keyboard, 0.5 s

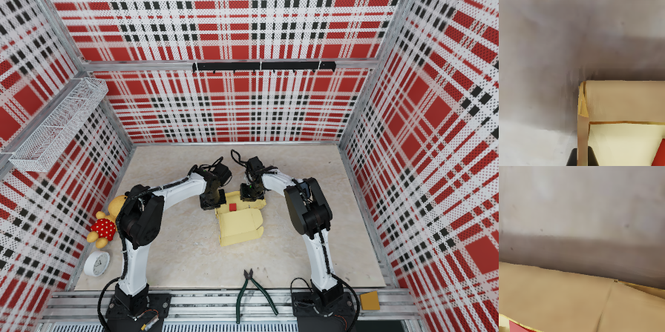R -27 858 520, -43 90 10, 90 42 14, 0. L -153 847 478, -2 99 15, 98 -1 22, 5. Camera 875, -1 77 64, 100 1 0

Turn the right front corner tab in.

R> a9 r72 s1 i1 q3 j1 L> a2 r31 s5 k1 j1 z18
